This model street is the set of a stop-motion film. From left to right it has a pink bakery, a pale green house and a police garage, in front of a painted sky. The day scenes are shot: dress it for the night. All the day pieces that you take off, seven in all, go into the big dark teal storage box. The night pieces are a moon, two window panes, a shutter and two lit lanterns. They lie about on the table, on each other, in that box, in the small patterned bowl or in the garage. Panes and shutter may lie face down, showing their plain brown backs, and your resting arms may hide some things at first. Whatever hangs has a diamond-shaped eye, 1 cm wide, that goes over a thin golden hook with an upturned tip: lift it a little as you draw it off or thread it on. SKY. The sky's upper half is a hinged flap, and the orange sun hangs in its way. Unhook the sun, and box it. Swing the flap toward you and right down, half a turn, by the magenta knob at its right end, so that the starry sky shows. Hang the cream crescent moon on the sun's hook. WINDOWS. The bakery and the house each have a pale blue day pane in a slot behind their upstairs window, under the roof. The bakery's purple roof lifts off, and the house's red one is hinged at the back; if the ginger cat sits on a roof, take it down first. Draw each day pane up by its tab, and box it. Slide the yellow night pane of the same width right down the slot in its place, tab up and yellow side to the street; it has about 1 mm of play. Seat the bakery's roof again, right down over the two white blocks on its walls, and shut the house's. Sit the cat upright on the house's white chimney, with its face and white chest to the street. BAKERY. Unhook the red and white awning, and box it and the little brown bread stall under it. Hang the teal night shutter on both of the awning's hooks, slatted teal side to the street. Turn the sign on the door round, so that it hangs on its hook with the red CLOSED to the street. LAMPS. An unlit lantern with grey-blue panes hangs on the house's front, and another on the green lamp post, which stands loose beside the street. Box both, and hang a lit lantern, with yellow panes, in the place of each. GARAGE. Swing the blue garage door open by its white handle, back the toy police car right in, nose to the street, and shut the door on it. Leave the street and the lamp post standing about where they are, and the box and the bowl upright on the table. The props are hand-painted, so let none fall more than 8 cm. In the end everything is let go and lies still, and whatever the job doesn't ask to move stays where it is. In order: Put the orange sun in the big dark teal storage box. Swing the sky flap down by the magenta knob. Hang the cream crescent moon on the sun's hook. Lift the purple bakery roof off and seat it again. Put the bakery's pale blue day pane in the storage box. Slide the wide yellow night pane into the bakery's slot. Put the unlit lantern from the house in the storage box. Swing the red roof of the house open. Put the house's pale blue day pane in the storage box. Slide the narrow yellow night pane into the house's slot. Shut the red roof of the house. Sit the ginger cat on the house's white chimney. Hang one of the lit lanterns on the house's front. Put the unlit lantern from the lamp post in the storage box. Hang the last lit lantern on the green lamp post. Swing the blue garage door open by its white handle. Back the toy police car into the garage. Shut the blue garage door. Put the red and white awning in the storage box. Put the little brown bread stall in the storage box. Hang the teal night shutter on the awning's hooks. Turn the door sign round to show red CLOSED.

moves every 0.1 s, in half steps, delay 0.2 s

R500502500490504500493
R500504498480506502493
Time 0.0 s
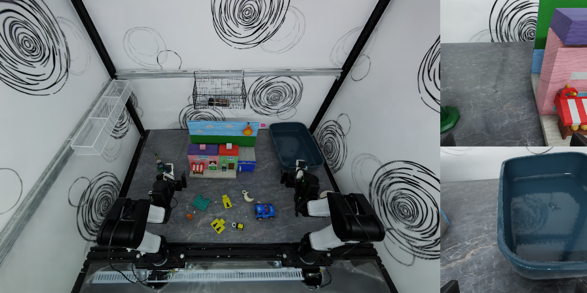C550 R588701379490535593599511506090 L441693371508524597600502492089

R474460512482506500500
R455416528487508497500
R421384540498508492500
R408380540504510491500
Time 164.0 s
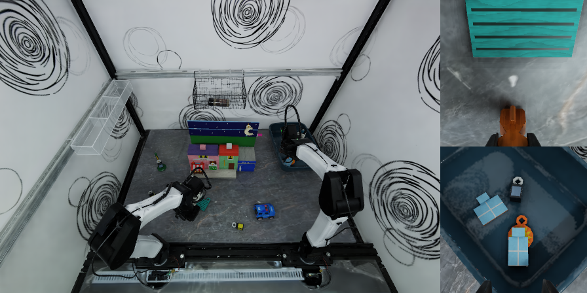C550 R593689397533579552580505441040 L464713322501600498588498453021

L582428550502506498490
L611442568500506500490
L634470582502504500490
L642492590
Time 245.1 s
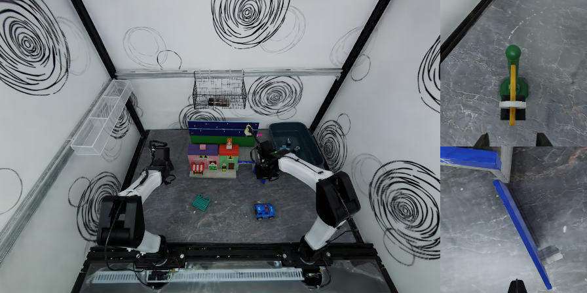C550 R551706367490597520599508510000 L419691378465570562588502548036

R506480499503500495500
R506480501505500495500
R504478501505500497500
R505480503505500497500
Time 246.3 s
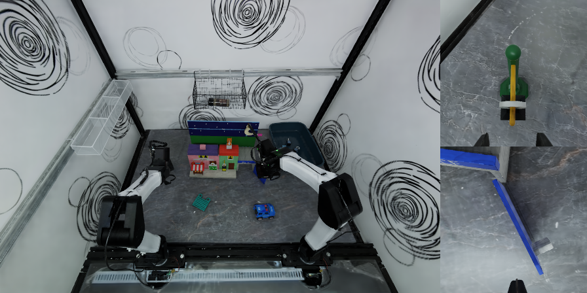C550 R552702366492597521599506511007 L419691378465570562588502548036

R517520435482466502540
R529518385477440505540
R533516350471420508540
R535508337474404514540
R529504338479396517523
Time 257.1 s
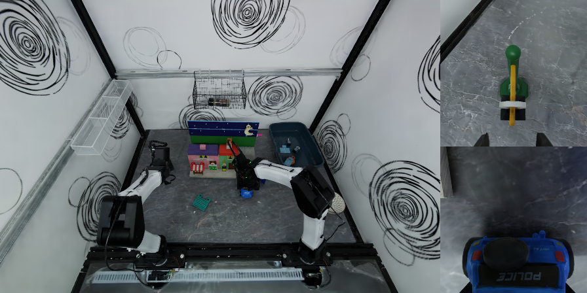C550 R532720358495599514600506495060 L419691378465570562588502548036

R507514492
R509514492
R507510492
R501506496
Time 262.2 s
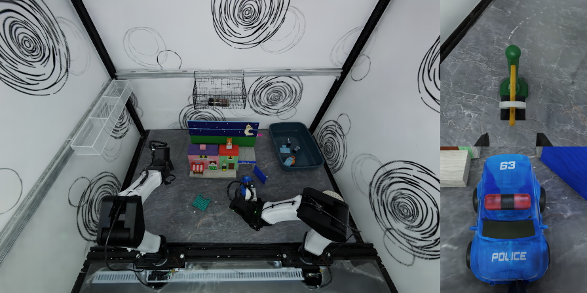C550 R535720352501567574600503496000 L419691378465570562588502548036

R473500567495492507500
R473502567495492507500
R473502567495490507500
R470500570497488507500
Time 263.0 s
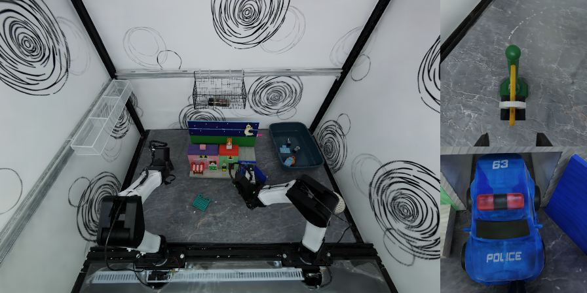C550 R536721374503568573600502494000 L419691378465570562588502548036

R472498571502484508500
R474500569502484508500
R474498559501486506500
R472496549502488508500
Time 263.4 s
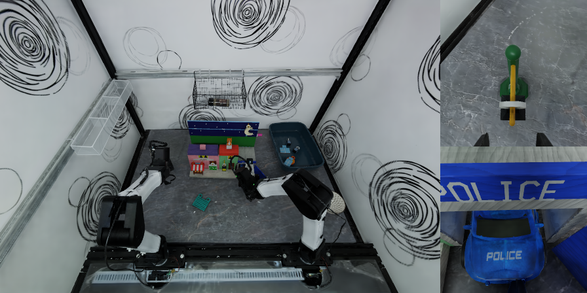C550 R537721384502568574600502496000 L419691378465570562588502548036

R470492541502490508500
R473490536500490508500
R476492532500492508500
R482496522500492508500
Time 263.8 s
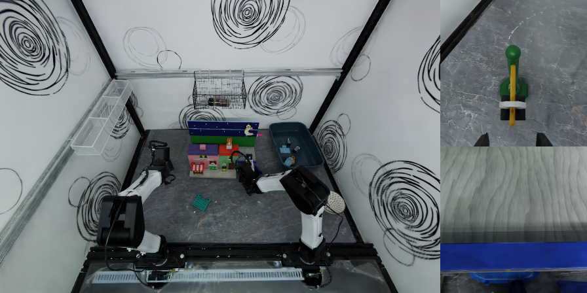C550 R536720389501567574600502498000 L419691378465570562588502548036

R482504512497492507500
R479506509497492507500
R479506509497494507500
R477504507497494507500
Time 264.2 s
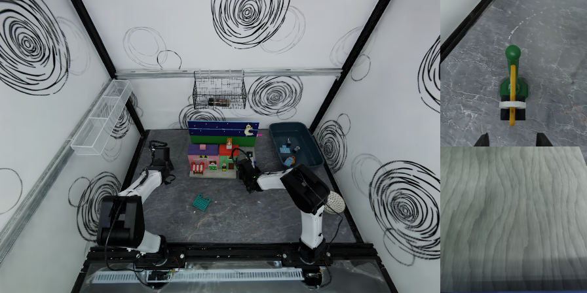C550 R537719391500566575600502498000 L419691378465570562588502548036

R477502509497494507500
R477502509497494507500
R481502506497494507500
R488504503499496504500
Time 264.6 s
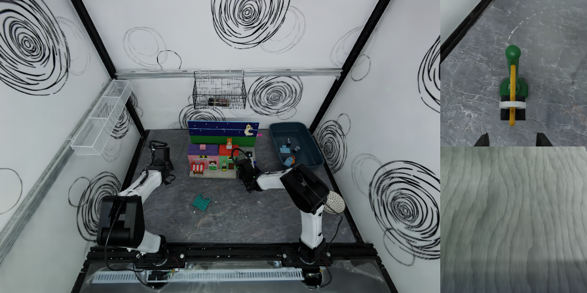C550 R535720392499567575600503499000 L419691378465570562588502548036

R494502499
hold
hold
hold
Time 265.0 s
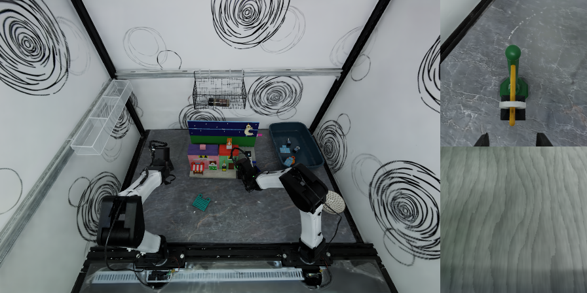C550 R534720392496568574600505501000 L419691378465570562588502548036

hold
R505484474500500498500
R507470447497500497500
R521456418488500503500
R533440399481500508500
R560420387475504518500
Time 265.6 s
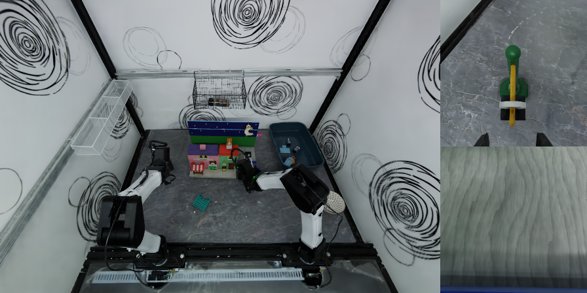C550 R535717385495570572600505502000 L419691378465570562588502548036

R579416375466506522500
R579408381466502524500
R571406395467500526500
R560436426472480510500
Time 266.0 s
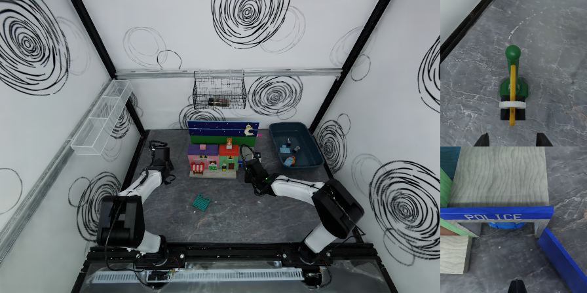C550 R542699373487573568599517501000 L419691378465570562588502548036

R550460455475460497500
R537504512486438481500
R525536552496420470500
R515558570505414466500
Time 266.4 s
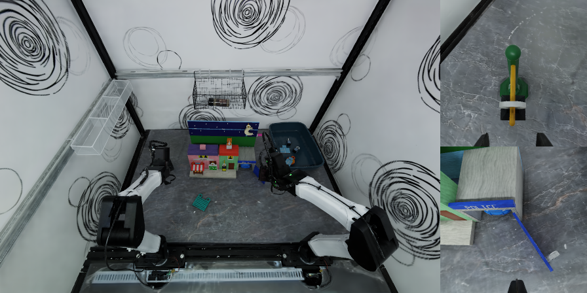C550 R553690369477579558597520511000 L419691378465570562588502548036

R511562578512416469500
R504562554514436481500
R500568537514456489500
R488568511511474494500
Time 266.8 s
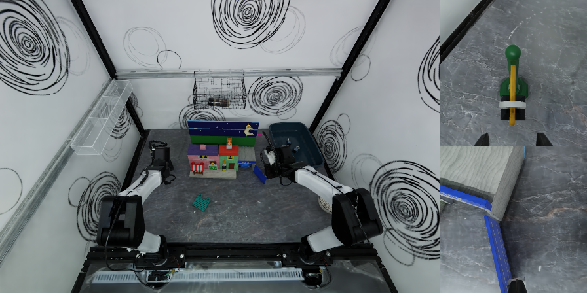C550 R559705379473584547591507540000 L419691378465570562588502548036

R483578489503486495500
R462544475506496499500
R443504471511502504500
R425486473519512510500
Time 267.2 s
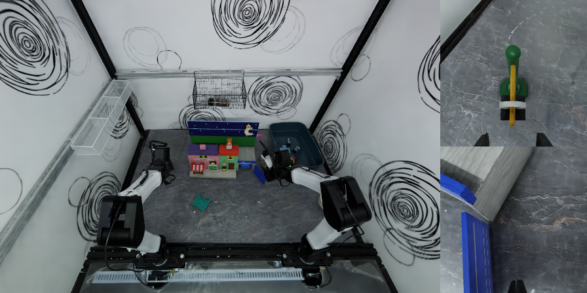C550 R555714378471583547588504547000 L419691378465570562588502548036

R424476481526522517500
R434482498533526520500
R444488508537526521500
R455488518540526522500
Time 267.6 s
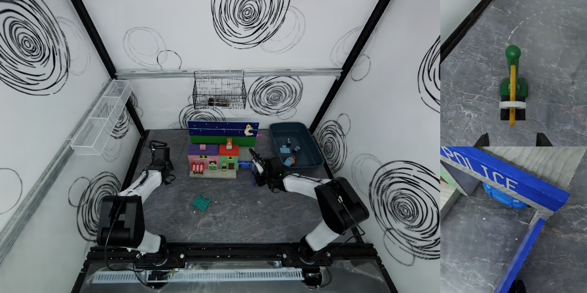C550 R542714375469576557590503544000 L419691378465570562588502548036

R459486527541524522500
R463480537541524522500
R468474542543524521500
R472470549541522522500
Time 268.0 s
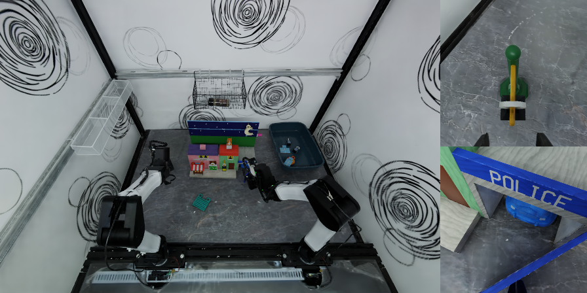C550 R535715378469566569592503538000 L419691378465570562588502548036

R474466551537520521500
R486478538525514513500
R491488526514510507500
R495488515509506504500
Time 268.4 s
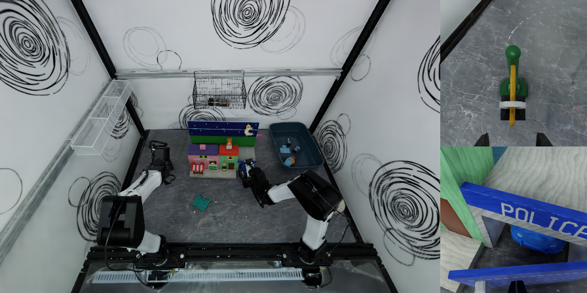C550 R531716384471554579595504532000 L419691378465570562588502548036

R496486509507506505500
R497486505507504505500
R497486505507504505500
R497488505505504505500
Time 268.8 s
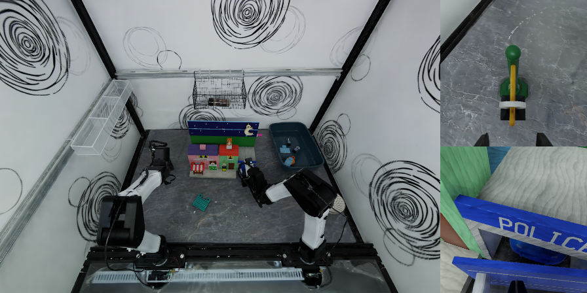C550 R531716385472553580595503531000 L419691378465570562588502548036

R499488504505504503500
R499490504505504503500
R498492502
R498494502
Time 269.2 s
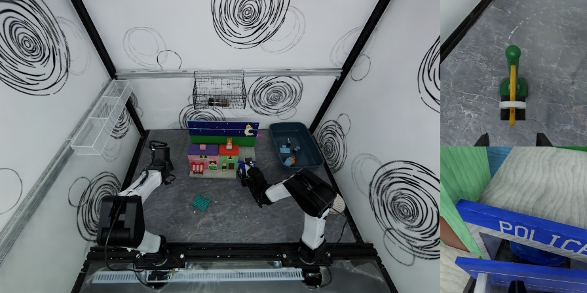C550 R531715386472551581595504530000 L419691378465570562588502548036

hold
hold
hold
hold
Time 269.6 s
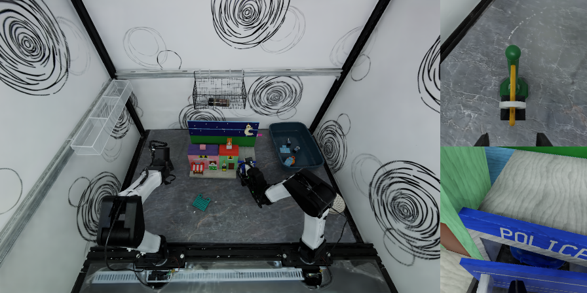C550 R531714386473550582596504529000 L419691378465570562588502548036

R505502503
R508504509498502498500
R510506510497504497500
R504502511
R504502511498502498500
R506506509
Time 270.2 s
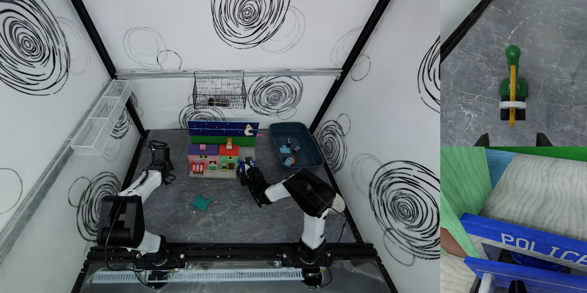C550 R530713387473549583596505529000 L419691378465570562588502548036

R509510504
R511512502
R510512500
R510512500
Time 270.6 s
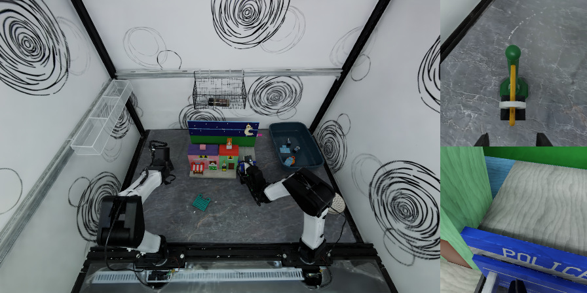C550 R530713388473549583596505528000 L419691378465570562588502548036

R510512500
R508510498
R508510498
R506508499
R504506499
R502504498
hold
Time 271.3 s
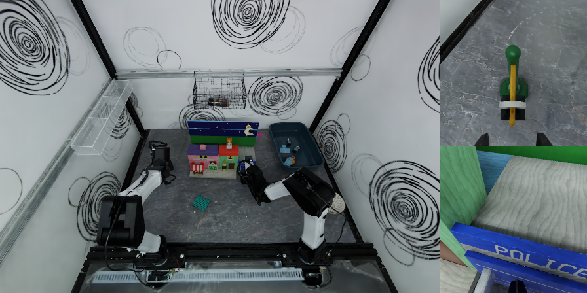C550 R531714388474550582596504528000 L419691378465570562588502548036

R505492474
R510486453498500498500
R516474431
R517458425
R505448440
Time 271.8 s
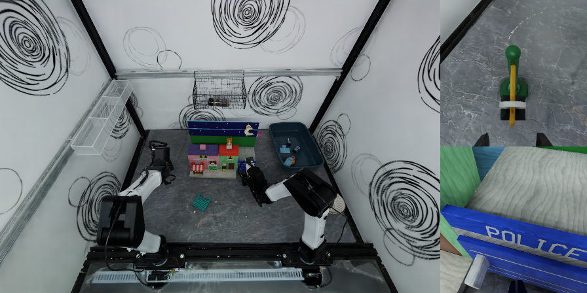C550 R534715384475553581596503527000 L419691378465570562588502548036

R503456454505500503500
R502476471
R503492477
R503498483
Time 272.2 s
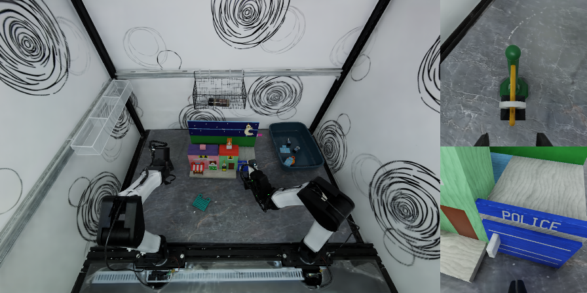C550 R534707377473551582596504528000 L419691378465570562588502548036

R501496485
R499494486
R499494486
R500494490
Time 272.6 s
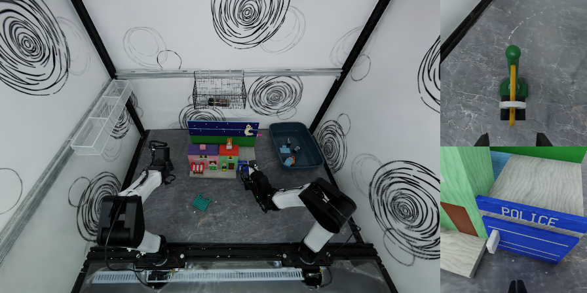C550 R534708377474551582596504528000 L419691378465570562588502548036

R501492496
R500494500
hold
hold
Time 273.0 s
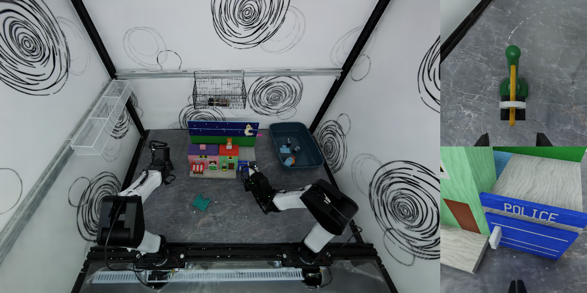C550 R534707375474551582596504528000 L419691378465570562588502548036

hold
R478502494498506498540 L493490479498504498500
R459504490496512499540 L489480459493510497500
R411498478498518498540 L485466448495512497500
R382494476500524500540 L480460443498510498500
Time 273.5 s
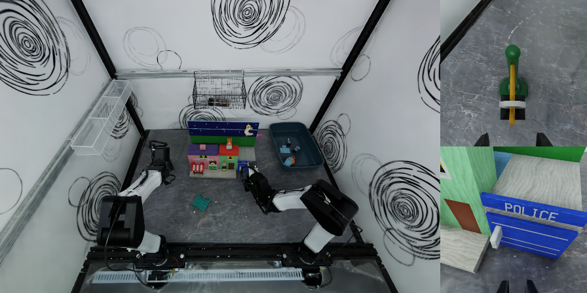C550 R529707373475551582596504527043 L419689376466570563589501546036

R361498473503528497540 L486474454498508500500
R360504475505532495522 L492490465496506501500
R362512487508536490506 L497506478492504500500
R363516492510536488500 L499512484492504500500
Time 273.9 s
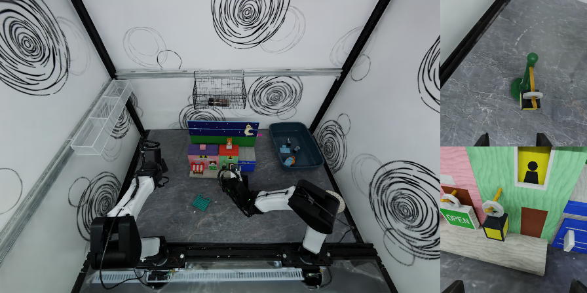C550 R501703368478547585597506521087 L416682371467568566590500544036

R371520501511534485500 L499510488494502499500
R380522505513530485500 L500508492
R404522512512524489500 L498506492
R424524518510520492500 L498506492
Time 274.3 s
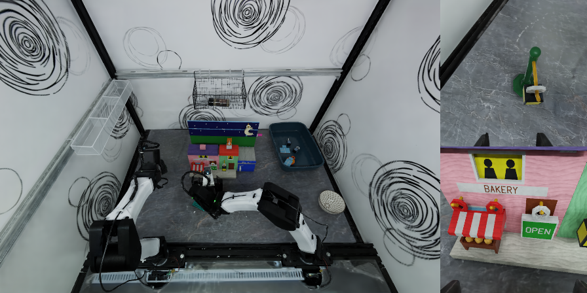C550 R473702367487541590599507510087 L416683370468569565590501544036

R468524540507516492500 L499506494
R492524559503512495500 L501504494
R517524550502508489500
R524524546501508487500
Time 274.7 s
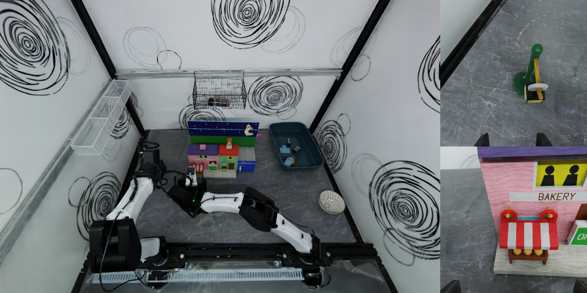C550 R464703371492538592599509505087 L416683370468570564590501544036

R516522529499506488500
R505522515500502490500
R502522510500502490500
R502524508500502490500
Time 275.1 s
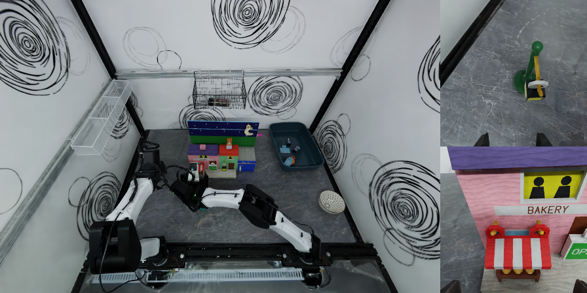C550 R467703376495538592600508503087 L416683369468570564590501543036

R502524508500502492500
R504524507500502490500
R505522505500502492500
R503512503499500494500
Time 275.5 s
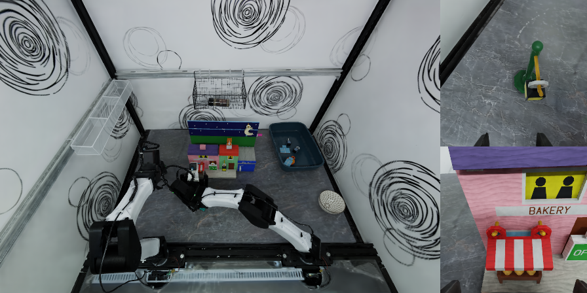C550 R466704376495538592600507503087 L416683369468570564590501543036

hold
R500494502
R500496502
hold
